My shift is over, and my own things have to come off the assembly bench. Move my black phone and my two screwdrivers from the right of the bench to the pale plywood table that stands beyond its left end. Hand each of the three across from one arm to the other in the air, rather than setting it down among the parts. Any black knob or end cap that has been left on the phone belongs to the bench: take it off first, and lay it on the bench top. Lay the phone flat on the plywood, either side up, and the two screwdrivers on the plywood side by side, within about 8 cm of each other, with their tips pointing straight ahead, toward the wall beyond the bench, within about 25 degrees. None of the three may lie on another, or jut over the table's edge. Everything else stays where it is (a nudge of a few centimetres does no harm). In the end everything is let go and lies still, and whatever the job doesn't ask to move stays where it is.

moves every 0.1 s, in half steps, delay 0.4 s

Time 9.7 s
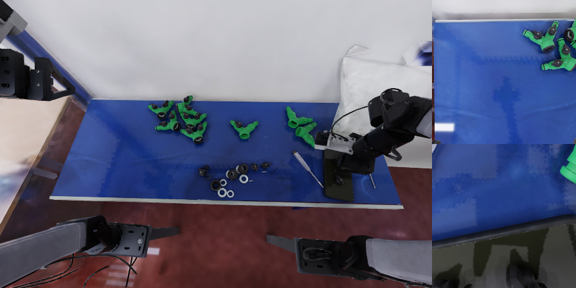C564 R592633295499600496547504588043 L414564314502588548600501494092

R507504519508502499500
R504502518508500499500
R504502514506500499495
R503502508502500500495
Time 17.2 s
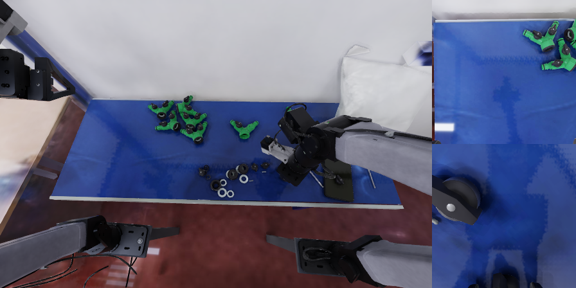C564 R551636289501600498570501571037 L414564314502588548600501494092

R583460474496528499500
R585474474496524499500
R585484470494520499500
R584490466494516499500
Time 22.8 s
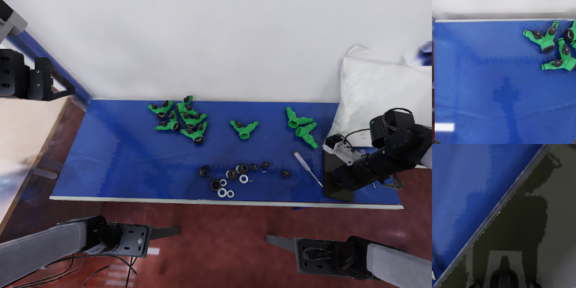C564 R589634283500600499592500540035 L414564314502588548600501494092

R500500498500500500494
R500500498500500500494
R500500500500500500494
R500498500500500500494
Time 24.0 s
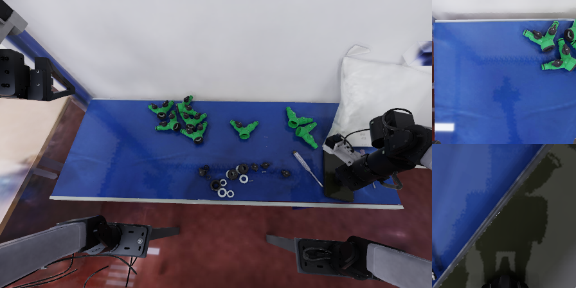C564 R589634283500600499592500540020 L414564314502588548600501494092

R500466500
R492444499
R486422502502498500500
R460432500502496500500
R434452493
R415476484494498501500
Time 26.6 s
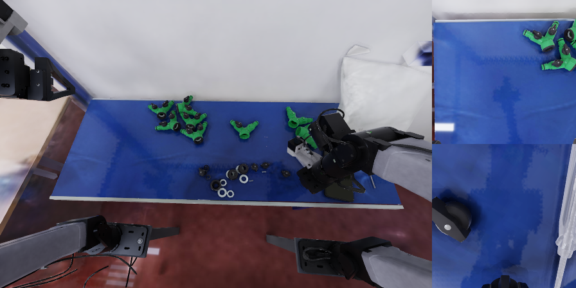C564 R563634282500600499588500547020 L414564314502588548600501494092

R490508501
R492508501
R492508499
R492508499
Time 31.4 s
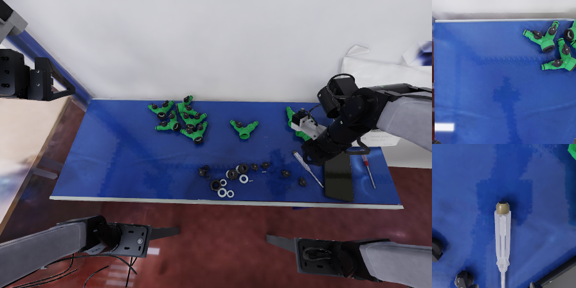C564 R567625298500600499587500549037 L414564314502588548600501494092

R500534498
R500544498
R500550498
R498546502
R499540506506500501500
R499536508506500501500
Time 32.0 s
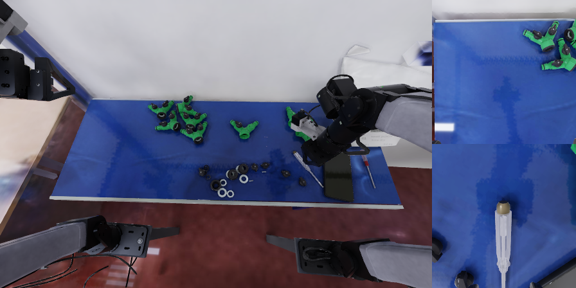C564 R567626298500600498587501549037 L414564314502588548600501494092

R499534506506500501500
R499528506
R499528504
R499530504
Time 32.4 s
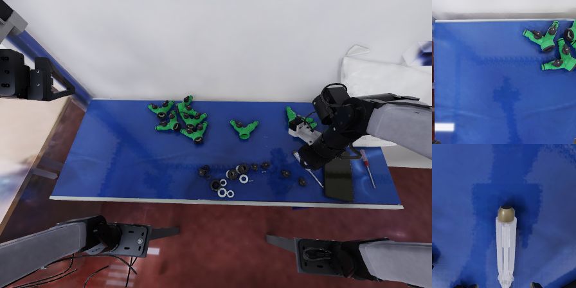C564 R567631297501600496587501549037 L414564314502588548600501494092

R500526502
R500522500
R500516502
R500516500
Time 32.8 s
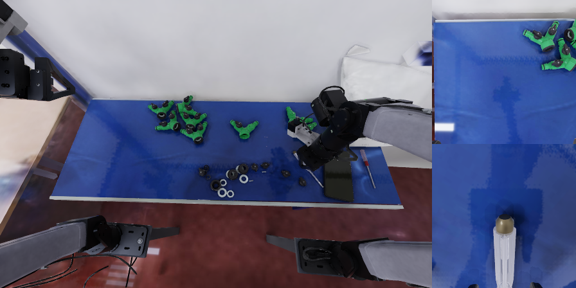C564 R567633297500600498587501549037 L414564314502588548600501494092

R500516500
R500516498502500500495
R500512500502500500495
R498506502502500500490
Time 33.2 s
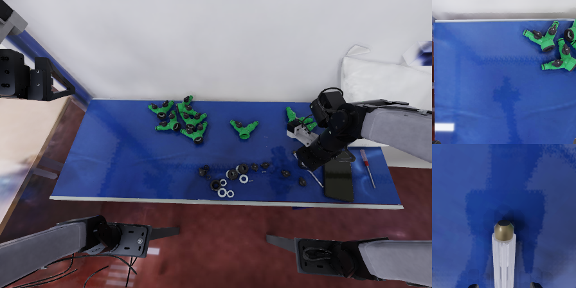C564 R567635298500600498587501549037 L414564314502588548600501494092

R498504502502500500490
R500502502500500500490
R500502498500500500490
R500500498500500500490
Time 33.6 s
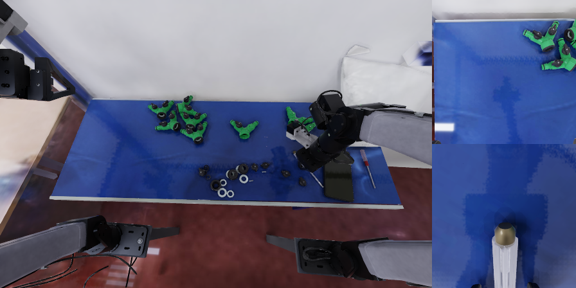C564 R567636297500600498587501549032 L414564314502588548600501494092

R500498498500500500491
R500498500500500500493
R500498500500500500494
R500498500500500500495
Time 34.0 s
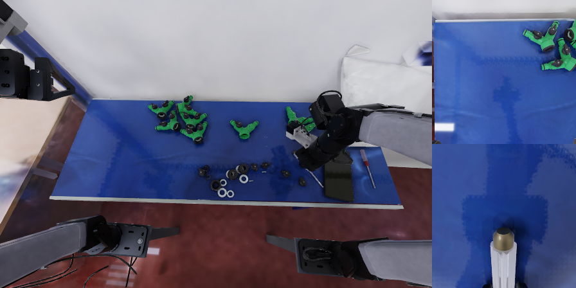C564 R567637298500600499587500549017 L414564314502588548600501494092

R500498500500500500495
R500498500500500500505
hold
hold
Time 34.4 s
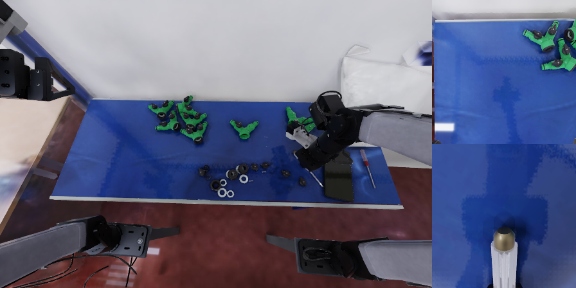C564 R567637297500600499587500549012 L414564314502588548600501494092

hold
R500482500 L510506499495498493500
R498464500502500502500 L520512499492496487500
R494438499511494509500 L536522497485492476493
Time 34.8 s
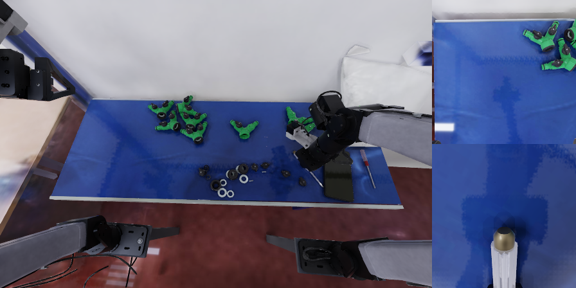C564 R567637297500600499587500549012 L414564314502588548600501494092

R490412499520488515500 L552530495477490465493
R480398503529482522500 L560536494472488457492
R472400502532480528500 L563534491470486456495
R456418500532476530500 L567530489470486456493
R442430502532474530500 L571528486468486456495
R428444504533474532500 L569526484467486454493
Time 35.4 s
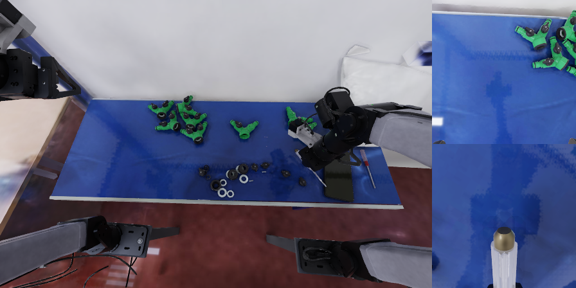C564 R566630297497600505586500551012 L418566314508590543600492498085

R418456505535472532500 L569528484465484454495
R407460511537472533500 L568526482463484455494
R402456522543472534500 L570528482459484455500
R399450532545474536500 L570528480458484457494
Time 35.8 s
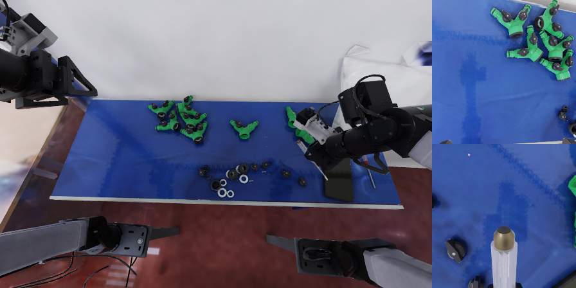C564 R561618298483596521581501559012 L426571315522592533596475507076

R400448536548476538500 L570528480456484458495
R398444538548478538500 L570524480456484458493
R398440538548480540500 L570520478456484458495
R396434539550482542500 L568518479454484460494
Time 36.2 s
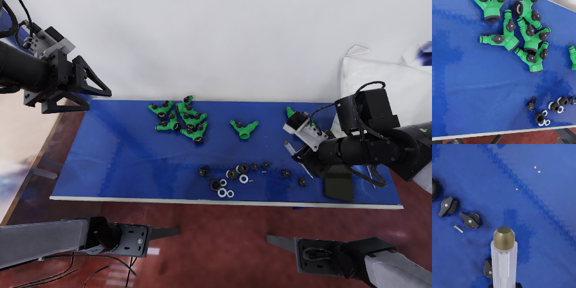C564 R550615296467590529571503570012 L433574315536590524589459518068

R396430539550482543500 L568516479452484460500
R396426539553480545500 L568514479452484460494
R396420539553480545500 L567514477450482460500
R396418539553480545500 L565510477450482462494
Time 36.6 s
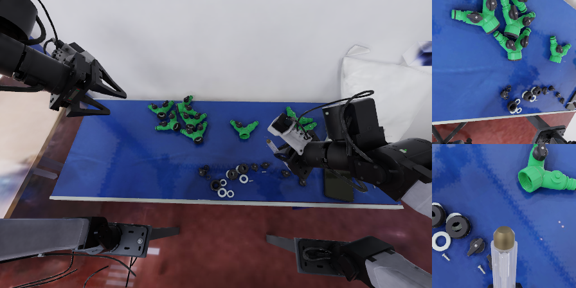C564 R536612298452579538561500579012 L442578315550586513580449532060

R394420535551478545500 L566506483450484462500
R395422533549478546500 L565504487450484462494
R397418530551478547500 L565504487450484462500
R397410528553478549500 L563502487449484465494
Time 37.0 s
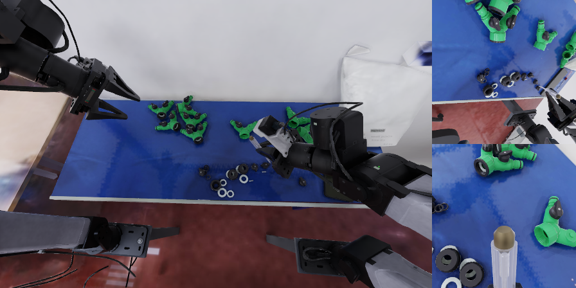C564 R523609301437563545553493584012 L450580313562579502569445547052

R398406524553478549500 L563498489451484464500
R426410518544484540500 L547496491462488473500
R433408513542484541500 L543496490462488475500
R437408513540484539500 L541494492464488477500
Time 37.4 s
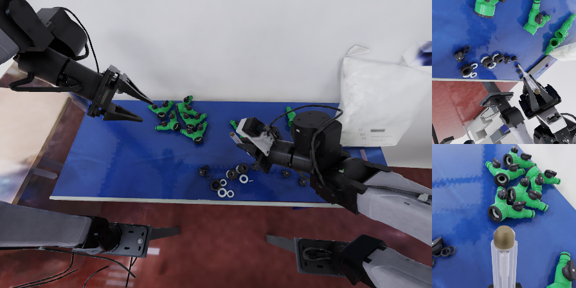C564 R510607304424546546545486588012 L457582312572569493557447562045

R435418509537484537500 L541496492462490477500
R448422507531488532500 L533498493469492480500
R453410509533490532500 L529498494471492482493
R457406510533490532500 L527496492473494481493
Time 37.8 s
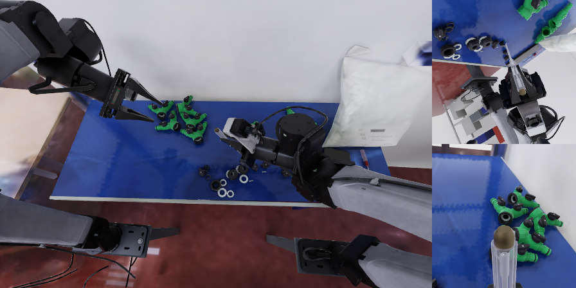C564 R499603307416529545540478589012 L463582312579560488548451573042

R455412510530490530500 L527496490473494483500
R461422507526490529500 L525498490473496483500
R462426505524490527500 L523498491476496485500
R464426503524490525500 L523498493476496485500
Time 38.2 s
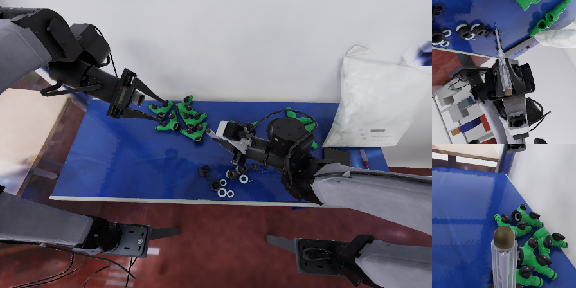C564 R494602307412520543537474589012 L467582312583554486543456579037

R464428503524490525500 L523498491476496485500
R468430500522492525500 L521500491476496487500
R474436500519492522500 L517500492480496489500
R480438499517494520500 L513500494482498488500
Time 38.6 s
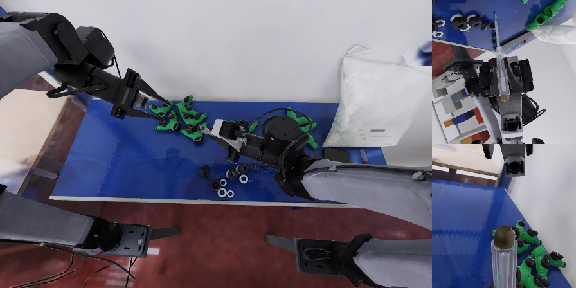C564 R490600308410513541536470589012 L469582312585550484540458582035

R482438500515496518500 L513498492484498490500
R484442500515496518500 L511498492484500490500
R484444500515496518500 L511498492484500490500
R484444500512496516500 L509498493487500492500
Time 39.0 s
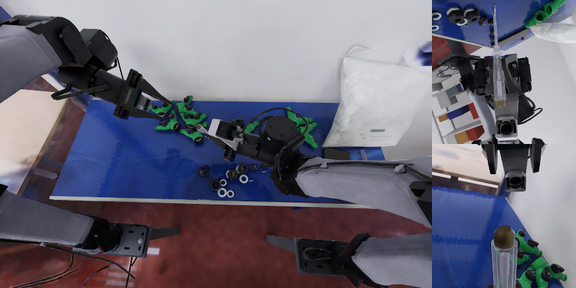C564 R487598309408509539534468588012 L470582312586548484537461584035

R486452500512496514500 L507498491489500495500
R492466499508498511500 L503496490492500499500
R498480498505500507500 L501498492494500501500
R500492500 L499498494
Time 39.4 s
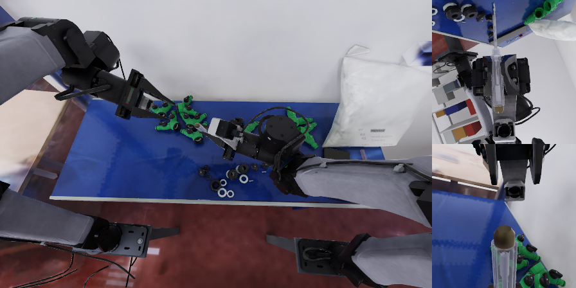C564 R486595309408505538534467588012 L471583312588544483536462585035

L497500496
R500504502
R500506502
R500506502
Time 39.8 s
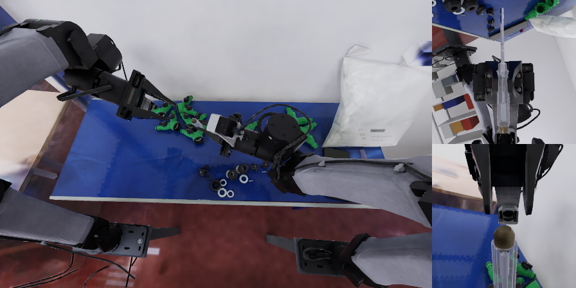C564 R485590309407499537535465587012 L472582311589543481535464586035

R502504502
hold
hold
L517502494
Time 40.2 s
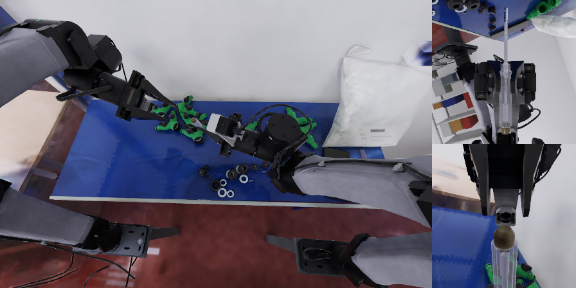C564 R485590309407498537535465587012 L472582311588543481535465587035

L536502485
L550502481
L551492487512498498500
L542484498516496496500
L529482508516494496500
L526486511514494496500
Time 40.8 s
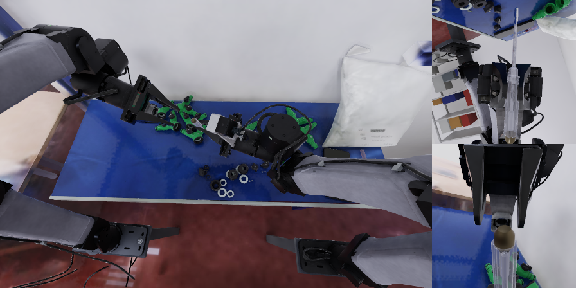C564 R485590309407499537535465587012 L475585308588543478537471588035

L522488511514496496500
L523486507516498496500
L521486507518498496500
L517484506518498496500
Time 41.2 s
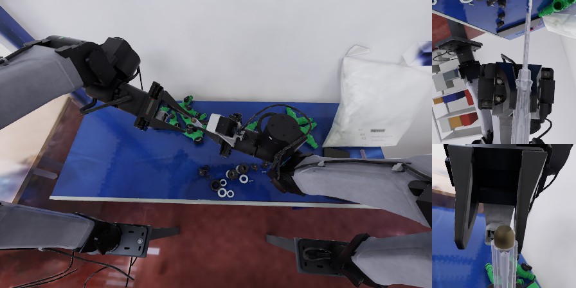C564 R485590309407499537535465587012 L481585305587543477537471588035

L517484506518498498500
L517484508518498498500
L513484508518498498500
L508486511518496498500
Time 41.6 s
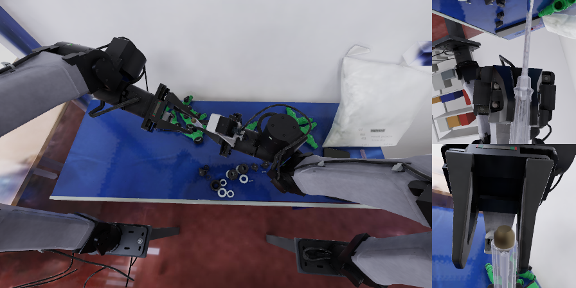C564 R485590309407499537535465587012 L484586304588542477537472589035

L502486512518496498500
L502484512518498498500
L502484512518498498495
L501484510518498498495
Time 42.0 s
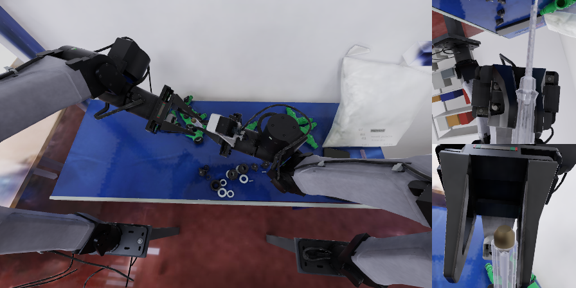C564 R485590309407499537535465587012 L487586303588542477536473589035

L501486510516498500490
L501492506512500500490
L501500504506500501490
L501502504502500502490
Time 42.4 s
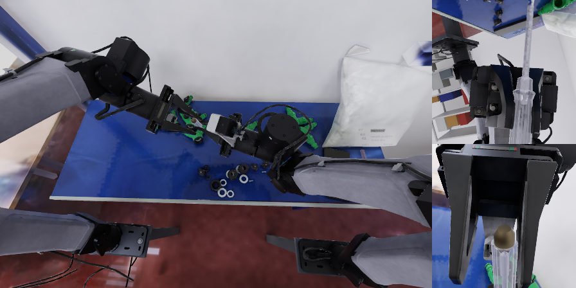C564 R485590309407499537535465587012 L487586304588542478536471589032

L500502502500500500490
L500500500500500500492
L500500500500500500493
L500500500500500500495
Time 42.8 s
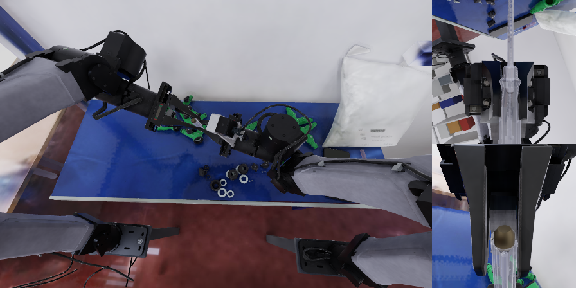C564 R485590309407499537535465587012 L487584305588543481535466587017

L500500500500500500495
L500500500500500500505
hold
hold
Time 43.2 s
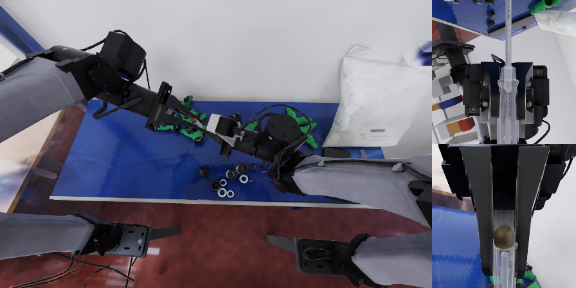C564 R485590309407499537535465587012 L487584305588543481535466587014

hold
R500502498500500500521
R500502498500500500521
R500500500500500500512
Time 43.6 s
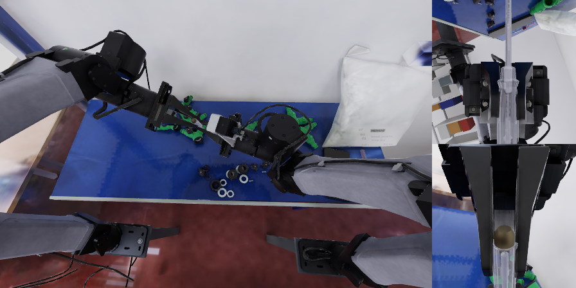C564 R485590309407499537535465587012 L487584305588543481535466587014

hold
hold
hold
R512498496 L485500506500502502500
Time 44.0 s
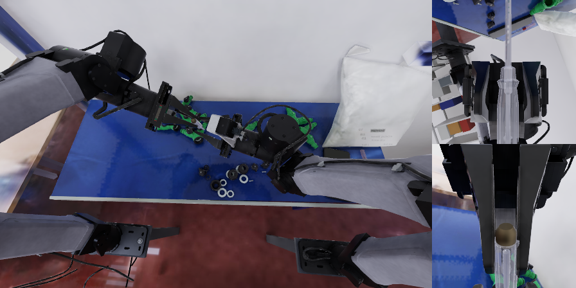C564 R485591308407499537535465587031 L487584305588543481535466587014

R525500490 L467500511503502504500
R546502485496504499500 L442504516510506513500
R565492485496508499500 L420512519515508520500
R571484486494510501500 L409524513521514531500
R569490488490512499500 L405532499521518537500
R567504489481514497500 L406532493522522541500
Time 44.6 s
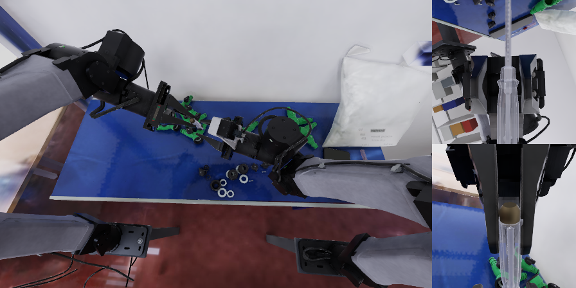C564 R487594308407502538535467587032 L485583305588544482536463586014

R569514490475516495500 L406534491524522543500
R572516492473518496500 L406534493524522545500
R572522496471520494500 L404534493525522547500
R572528496469520492500 L402526495527522547500
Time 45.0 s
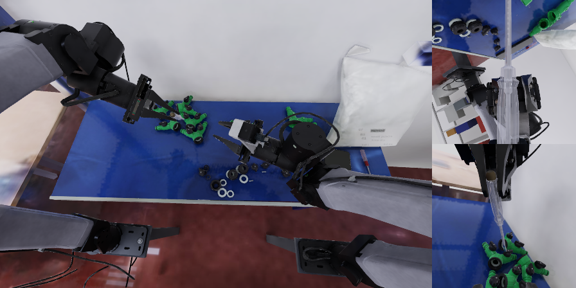C564 R498592306411504544541468585032 L473584310581557487543457579014

R572530496467522492500 L401520498529522547500
R572534496467522492500 L398514496531524546500
R572536494467522492500 L396508496531524546500
R574540494465524493500 L394508494531524546500
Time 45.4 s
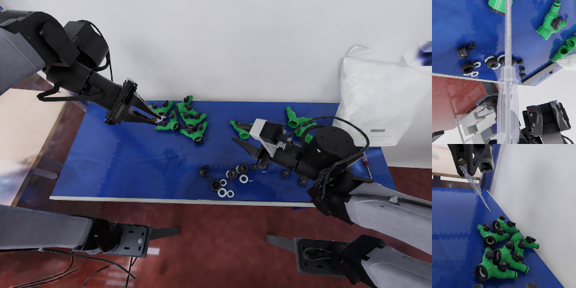C564 R510593304415510552548474584032 L460589310567574490559457569014

R574540492465524493500 L392512495527524549500
R573540490465522493500 L392518495525522549500
R573542490465522493500 L390524495523522549500
R573542488465522493500 L389526501523522549500
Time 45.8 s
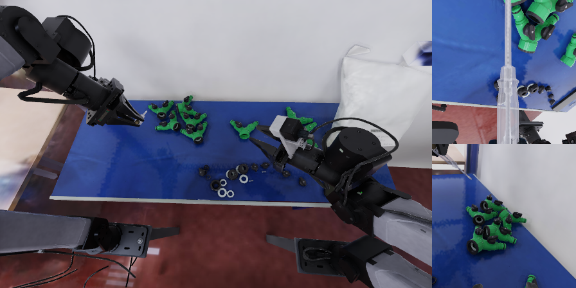C564 R521595304422519560557482580032 L447592312549587498573460556014

R569534484465520493500 L388522505523522549500
R567526485469516494500 L388520509521522552500
R565516485471514494500 L389520511521522552500
R561506490477514495500 L389518511519522552500
